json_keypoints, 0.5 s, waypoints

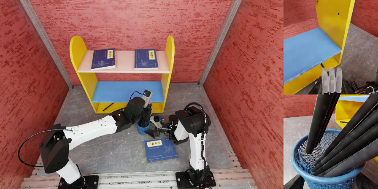R 303 -69 53, 27 95 -18, 96 -28 -2, 79. L 340 -75 243, 75 -52 -42, -57 -82 0, 30. Camera -125 -22 855, 66 -2 -75, -3 -100 0
{"right": {"points": [270.4, -182.2, 75.0, 255.2, -55.0, 54.0, 350.4, -82.5, 52.4]}, "left": {"points": [250.5, -12.3, 292.9, 325.8, -94.8, 242.6, 354.2, -54.2, 242.8]}}

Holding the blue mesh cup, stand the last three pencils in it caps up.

{"right": {"points": [270.4, -182.3, 75.1, 257.3, -55.7, 54.1, 348.1, -81.8, 52.6]}, "left": {"points": [245.8, -10.0, 257.9, 324.8, -90.4, 211.1, 349.9, -53.6, 211.5]}}
